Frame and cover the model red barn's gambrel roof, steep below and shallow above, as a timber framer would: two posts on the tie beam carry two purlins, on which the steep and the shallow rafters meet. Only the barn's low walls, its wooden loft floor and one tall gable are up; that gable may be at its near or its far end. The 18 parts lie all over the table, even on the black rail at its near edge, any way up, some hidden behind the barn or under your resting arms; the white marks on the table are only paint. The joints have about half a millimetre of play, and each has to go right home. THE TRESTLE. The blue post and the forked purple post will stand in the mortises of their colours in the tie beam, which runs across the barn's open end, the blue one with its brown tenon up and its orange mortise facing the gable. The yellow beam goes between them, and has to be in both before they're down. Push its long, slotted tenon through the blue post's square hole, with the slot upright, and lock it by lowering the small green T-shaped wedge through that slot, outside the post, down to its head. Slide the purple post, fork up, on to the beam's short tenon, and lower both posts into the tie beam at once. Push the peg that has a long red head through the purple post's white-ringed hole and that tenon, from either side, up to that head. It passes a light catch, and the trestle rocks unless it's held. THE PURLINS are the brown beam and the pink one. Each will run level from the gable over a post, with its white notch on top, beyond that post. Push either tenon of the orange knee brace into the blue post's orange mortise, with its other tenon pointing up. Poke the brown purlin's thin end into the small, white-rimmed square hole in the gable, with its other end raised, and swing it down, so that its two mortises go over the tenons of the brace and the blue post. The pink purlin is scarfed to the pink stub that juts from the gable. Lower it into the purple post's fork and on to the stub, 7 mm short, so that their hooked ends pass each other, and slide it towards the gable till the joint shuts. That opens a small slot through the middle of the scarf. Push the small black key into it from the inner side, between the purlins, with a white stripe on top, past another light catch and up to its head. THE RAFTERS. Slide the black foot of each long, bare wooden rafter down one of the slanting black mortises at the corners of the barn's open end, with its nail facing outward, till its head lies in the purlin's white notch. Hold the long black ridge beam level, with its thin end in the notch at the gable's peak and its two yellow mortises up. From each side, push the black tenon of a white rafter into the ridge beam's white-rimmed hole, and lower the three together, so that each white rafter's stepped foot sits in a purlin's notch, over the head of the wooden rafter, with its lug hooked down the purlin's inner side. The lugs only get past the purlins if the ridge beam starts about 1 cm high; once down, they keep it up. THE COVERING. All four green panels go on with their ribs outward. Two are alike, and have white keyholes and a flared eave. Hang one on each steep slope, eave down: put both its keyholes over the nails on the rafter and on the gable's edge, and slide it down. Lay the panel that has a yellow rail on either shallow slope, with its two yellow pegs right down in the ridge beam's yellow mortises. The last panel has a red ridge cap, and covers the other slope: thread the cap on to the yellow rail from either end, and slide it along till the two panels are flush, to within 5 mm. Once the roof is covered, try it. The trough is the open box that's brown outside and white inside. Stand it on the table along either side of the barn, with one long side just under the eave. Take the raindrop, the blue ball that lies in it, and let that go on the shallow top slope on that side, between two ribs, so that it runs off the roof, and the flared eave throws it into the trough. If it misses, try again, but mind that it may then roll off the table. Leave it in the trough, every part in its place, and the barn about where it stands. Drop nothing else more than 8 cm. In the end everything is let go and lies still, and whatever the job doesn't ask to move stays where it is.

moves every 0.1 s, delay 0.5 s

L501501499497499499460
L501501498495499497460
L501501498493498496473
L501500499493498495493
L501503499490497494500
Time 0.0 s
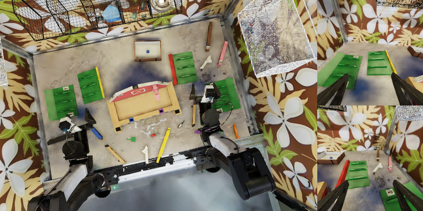C585 R553687294499520598600494502093 L400690257471520594595493531094

L500506497488497494500
L500507496486496493500
L500508494485496492500
L501510493482495491500
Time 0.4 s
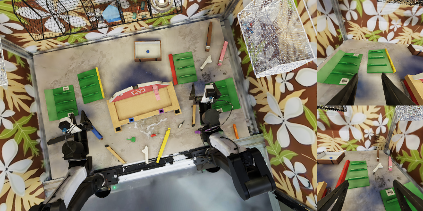C585 R553687294499520598600494502093 L401690256471525593595492531050

L501511491481495490500
L502512490479495490500
L502513487478494489500
L501513485477494488500
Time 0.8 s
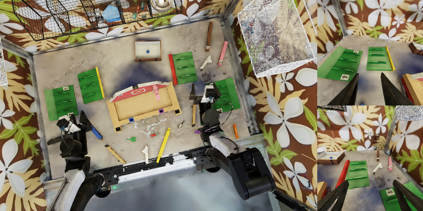C585 R553687294499520598600494502093 L401690256471535589593490534048

L500512484476493488500
L501513483474493487500
L503515482472493486500
L504516479471493486500
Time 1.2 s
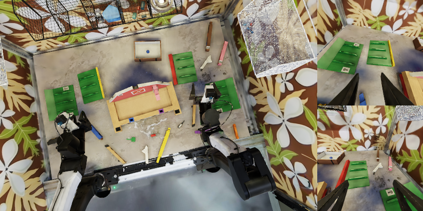C585 R553687294499520598600494502093 L402691255472551581591488539048

L504516476471493486500
L504514475472493485500
L504513475472492485500
L505511475472492485500
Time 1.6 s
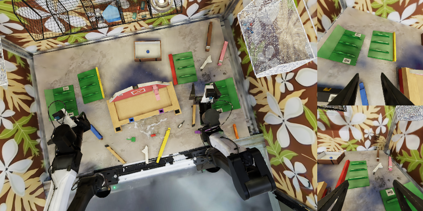C585 R553687294499520598600494502093 L402692253475570567587487547048

L506510475472493485500
L507509474472493485500
L507508474472493485500
L508506473471493485500
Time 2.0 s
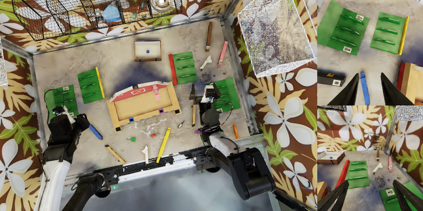C585 R553687294499520598600494502093 L403695250482587546583488555048

L508505473471493485500
L507506475477494489500
L506507477483495492500
L506507479487496494500
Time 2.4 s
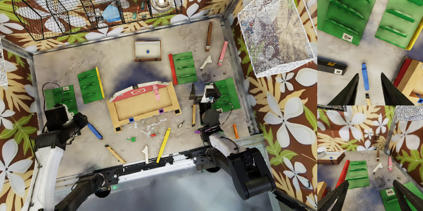C585 R553687294499520598600494502093 L404697247492597523578491562048

L504507484490497495500
L503508487491497496500
L502508488492497497500
L502506489493498497500
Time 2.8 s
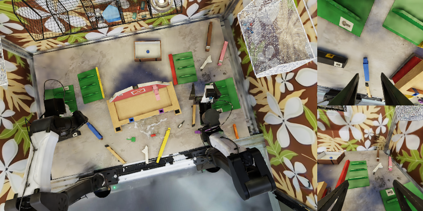C585 R553687294499520598600494502093 L404699245503600502574496567048

L502504489493498498500
L501503489494498498500
L501502490494498498500
L501501490494498498500
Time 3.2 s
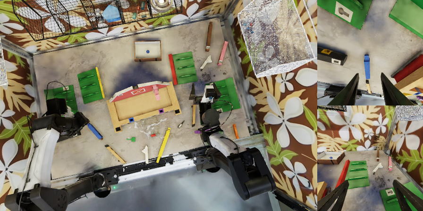C585 R553687294499520598600494502093 L406701242506600496573498568048

L501502490494498498500
L501501491495498499500
L501499494497499499500
L500498497
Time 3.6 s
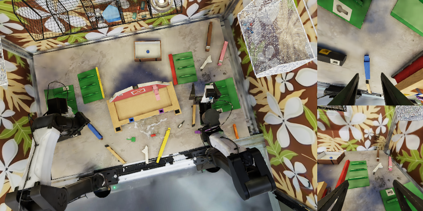C585 R553687294499520598600494502093 L406702242507600495573498568048

hold
hold
L500499502
L500500502
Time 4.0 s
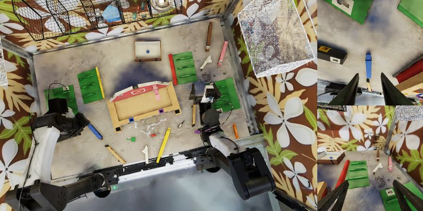C585 R553687294499520598600494502093 L406703240508599491572500569048

hold
hold
L501509501
L502518500
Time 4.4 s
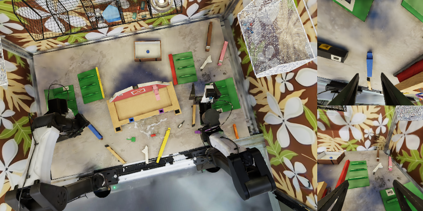C585 R553687294499520598600494502093 L406703239509599490572501570048

L502518500
L503522497499501501500
L503521497
L503522497
L503517497
L503515498
L503514498
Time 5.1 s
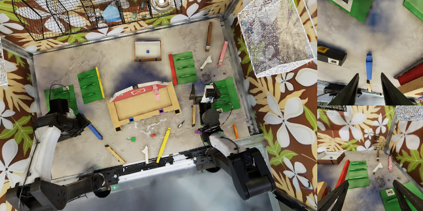C585 R553687294499520598600494502093 L406705240509599490572500570048

L503515497
L503516496
L503516496
L503515496
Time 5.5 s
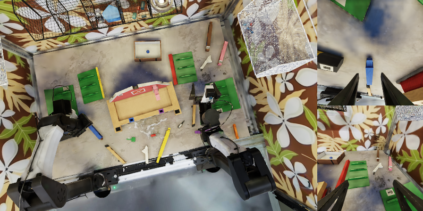C585 R553687294499520598600494502093 L406710239509599490571500570048

L503512496
L503508497
L503506496
L503506496
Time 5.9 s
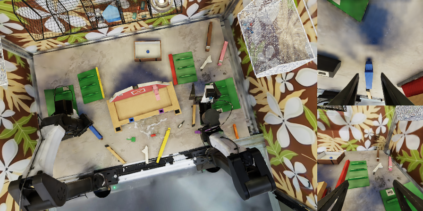C585 R553687294499520598600494502093 L406713239509599491571500570048

L503506495
L503506495
L502505496
L501503498
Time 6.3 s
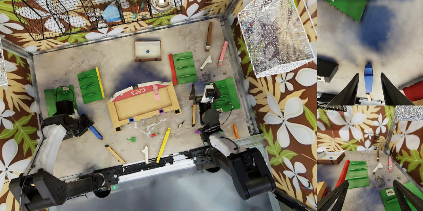C585 R553687294499520598600494502093 L406714239509599491571500570048

hold
hold
hold
hold
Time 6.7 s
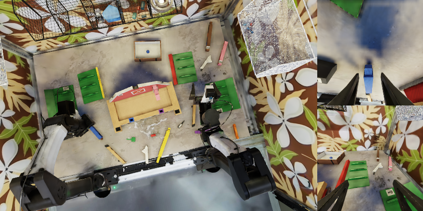C585 R553687294499520598600494502093 L407715239509599491572500570048

hold
L500500499500500500460
L500500499500500500460
L500500500500500500472
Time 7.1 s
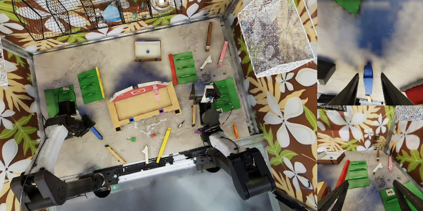C585 R553687294499520598600494502093 L407716239508599491572500570048

L500499501500500500483
L500499501500500500483
L500499501500500500483
hold
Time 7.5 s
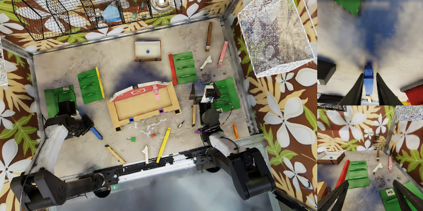C585 R553687294499520598600494502093 L407716238508599490572501570023

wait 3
R492494497498497502460
R484489494497495503460
R476482492496493505472
R473480492495492506492
R472483491492491506500
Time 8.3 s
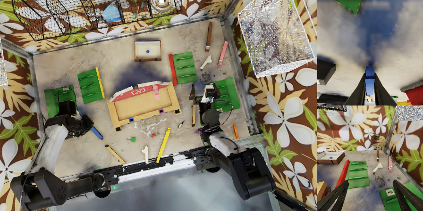C585 R553687294499520598600494503093 L407716238508599490572501570017

R472487489490491506500
R468486487488489506500
R465485486487488507500
R475491489489491505500
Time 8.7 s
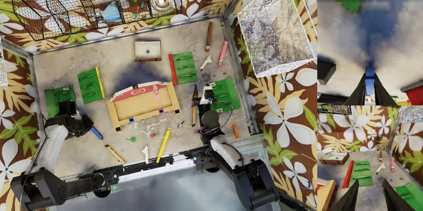C585 R548682292493520598600497507048 L407716238508599490572501570017

R474491488489491505500
R471491485489490505500
R468484485490490506500
R465476485491489508500
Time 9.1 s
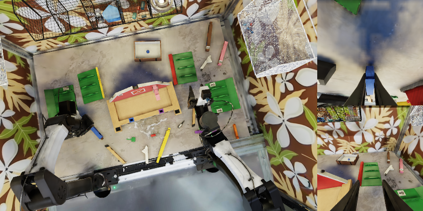C585 R540675289482525595598504517047 L407716238508599490572501570017

R464477484491489509500
R465480484490489509500
R464481482490488509500
R463481482489487509500
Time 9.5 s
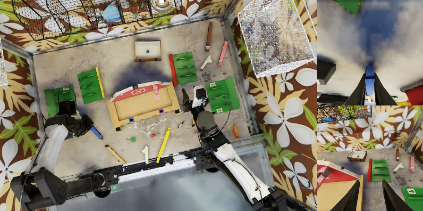C585 R531672285471533590596511527047 L407716238508599490572501570018

R464483483490488508500
R462485482489487508500
R460486481489487509500
R464487483490488509500
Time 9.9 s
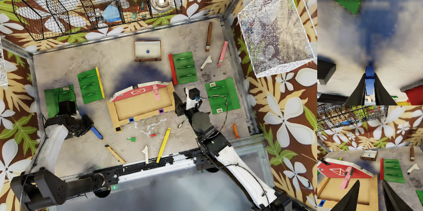C585 R520665281458537583591521537047 L407716238508599490572501570018

R462486482490488509500
R460486482490487510500
R463485483491488509500
R462486482491487510500
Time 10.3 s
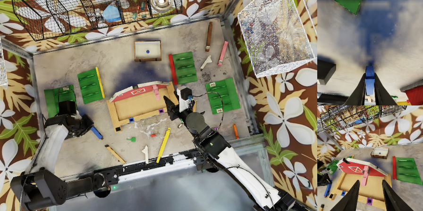C585 R509660276446541573584531545047 L407716238508599490572501570018

R460485481491486511500
R463486483492487510500
R460485482492487511500
R457482481492486513500
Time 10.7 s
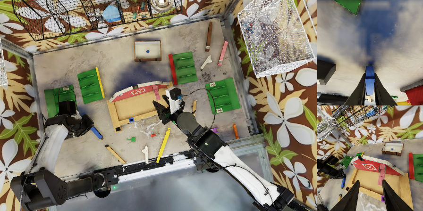C585 R498658271434544561575542551047 L407716238508599490572501570018

R460480484494487513500
R460480484494487513500
R459479483494487514500
R468479487496490512500 L500491500
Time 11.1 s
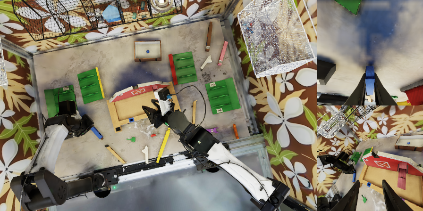C585 R487658266425545548566552554047 L407716238508599490572501570018

R479480492498493509500 L500483500
R490480497501496507500 L507471503503498497490
R492480499502498506500 L513462505505495494490
R493483500502498505500 L524458508507490489490
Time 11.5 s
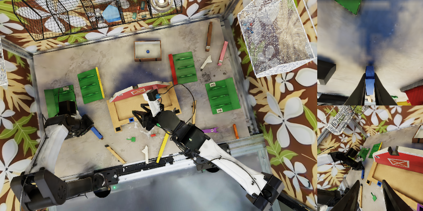C585 R476658261417543534555562556047 L407716238508599490572501570018

R494484500502499505500 L532460511508487486490
R495486500502499504500 L530471507505488486490
R496492500501499503500 L532472508505487485490
R498497499 L534470510506486484490
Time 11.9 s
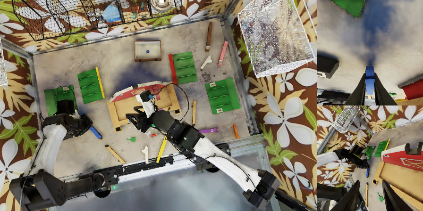C585 R471657259413541527549567556047 L407712239509599490571501570018

L530472510507488486490
L532468513509487485490
L532466515509485484490
L529470514508487486490
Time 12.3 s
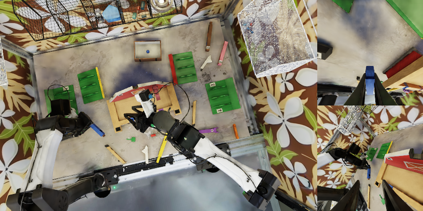C585 R470653259411537527546568557047 L414701243518598499563489576018

L531467517509486485490
L532465519510485484490
L528469517510487486490
L530466519511487485490
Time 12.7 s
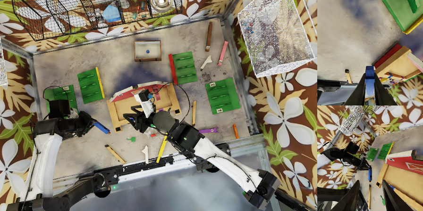C585 R470652259410536527545568558047 L422694245530595507552478582018

L531464521511486484490
L528469519510488485490
L529467519511487484490
L530465520511486483490
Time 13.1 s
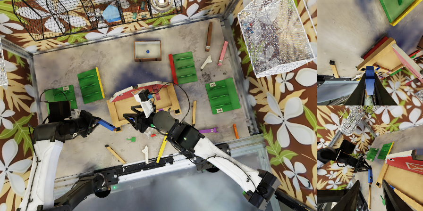C585 R470653259411536527545568558047 L430687248539591516538468587018

L528469517510488485490
L526471516509489485490
L523475515508489486490
L522477514508490487490
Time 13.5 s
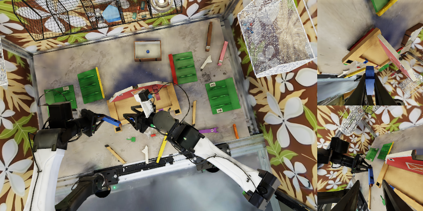C585 R470653259411536527545568558047 L437678252546584529523458588018

L517481511507493489490
L514481511508494491490
L511483510507494492490
L512485509507495493490
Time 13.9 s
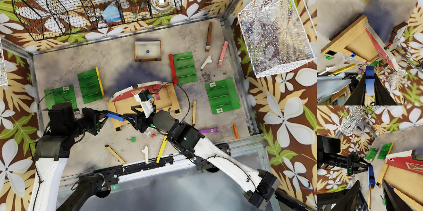C585 R470653259411536527545568558047 L445670256551576541507450586018

L510485509507496494490
L509486509507496495490
L508486508507496495490
L508486507507497495490
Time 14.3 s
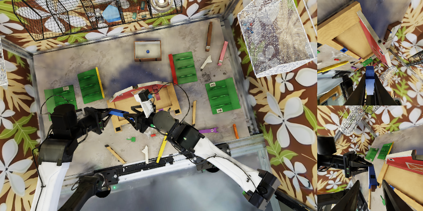C585 R470653259411536527545568558047 L449666258553571547496447585018

L507487507507497495490
L505489506507498496490
L504492505506499497490
L503493504506500498490
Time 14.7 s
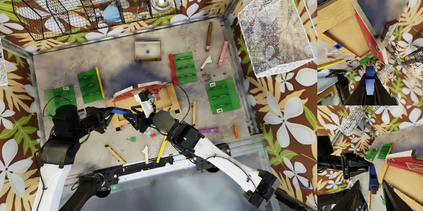C585 R470653259411536527545568558047 L452664260554567550490446583018

L503493504506500498490
L503493503506501499490
L503493503505501499490
L502493503504501499490
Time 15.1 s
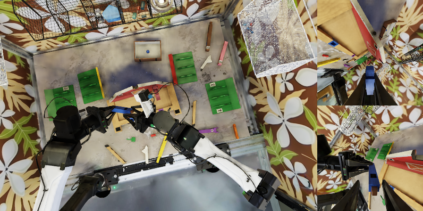C585 R470653259411536527545568558047 L453662260554565553486445582018

L501496502
hold
hold
hold
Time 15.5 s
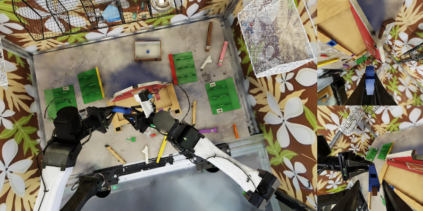C585 R470653259411536527545568558047 L453662261555564555485443581018

hold
R495503503
R490505506
R485507508500499501500
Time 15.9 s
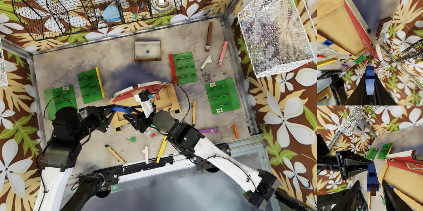C585 R470653259411536527545568558047 L454660262555562556485441579018

R483500509502499503500
R486491508503499505500
R487486507503500505500
R488486506503500505500
R488487506503500504500
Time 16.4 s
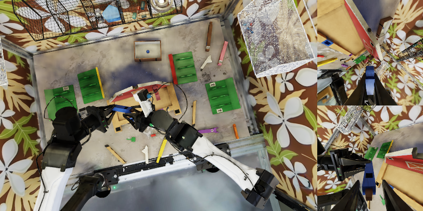C585 R469656259411539526546568557047 L454660262555561556485441579018

R488490506503500504500
R489491506503501504500
R489491506503501504500
R492489505503501504500
